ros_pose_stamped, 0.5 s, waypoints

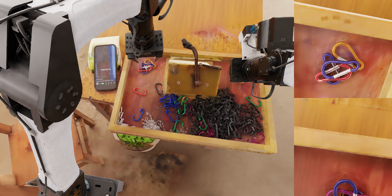R 407 -182 31, 48 9 -87, 15 -99 -2, 40. L 399 103 67, 7 2 -100, 18 -98 -1, 52. Camera 62 7 558, 38 14 -91, 16 -98 -8
right_pose: {position: {x: 0.4073, y: -0.1816, z: 0.0313}, orientation: {x: -0.965, y: -0.071, z: -0.251, w: 0.026}}
right_gripper: {position: 0.0395}
left_pose: {position: {x: 0.3994, y: 0.1028, z: 0.0671}, orientation: {x: -0.995, y: -0.092, z: -0.034, w: 0.006}}
left_gripper: {position: 0.0523}

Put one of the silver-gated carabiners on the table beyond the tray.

right_pose: {position: {x: 0.4144, y: -0.1821, z: 0.0389}, orientation: {x: -0.960, y: -0.069, z: -0.272, w: 0.020}}
right_gripper: {position: 0.0391}
left_pose: {position: {x: 0.3990, y: 0.1029, z: 0.0666}, orientation: {x: -0.995, y: -0.092, z: -0.034, w: 0.006}}
left_gripper: {position: 0.0517}
